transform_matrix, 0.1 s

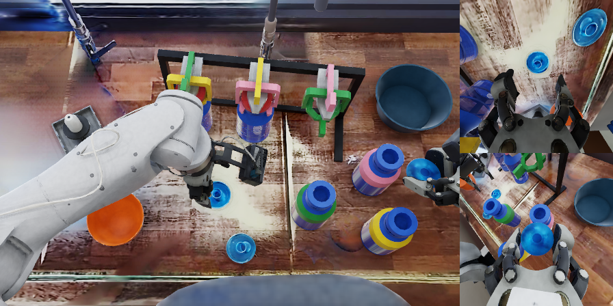R 436 -317 162, 53 61 -58, 66 -73 -17, 63. L 441 58 67, -2 -19 -98, -98 17 -1, 77. Camera 166 20 893, 38 0 -92, 0 -100 0
right matrix: 0.529 0.660 0.534 0.436 0.296 -0.732 0.613 -0.317 0.796 -0.166 -0.582 0.162; gripper: 0.063
left matrix: -0.173 -0.985 -0.021 0.441 -0.966 0.174 -0.192 0.058 0.193 -0.013 -0.981 0.067; gripper: 0.077

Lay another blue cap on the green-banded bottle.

right matrix: 0.456 0.683 0.570 0.436 0.353 -0.727 0.589 -0.318 0.817 -0.068 -0.573 0.158; gripper: 0.053
left matrix: -0.190 -0.981 -0.034 0.440 -0.967 0.193 -0.166 0.056 0.170 0.001 -0.986 0.067
